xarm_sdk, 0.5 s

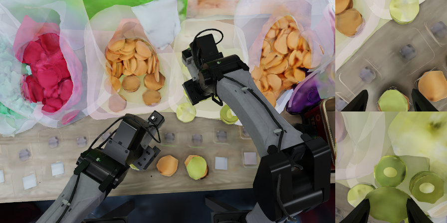R 401 -109 67, 20 8 -98, 40 -92 0, 53. L 250 59 77, 33 -27 -90, -67 -74 -2, 65. Camera 149 -6 761, 27 -1 -96, -5 -100 -1
right.set_servo_cartesian([401.4, -109.3, 66.8, 179.9, -12.3, 23.4])
right.set_gripper_position(486)
left.set_servo_cartesian([250.0, 58.6, 76.6, -178.9, -25.2, -42.6])
left.set_gripper_position(601)

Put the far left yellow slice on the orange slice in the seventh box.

right.set_servo_cartesian([318.9, -108.1, 78.9, 180.1, -11.2, 28.6])
right.set_gripper_position(425)
left.set_servo_cartesian([301.3, 95.2, 79.9, -180.3, -24.7, -40.5])
left.set_gripper_position(610)
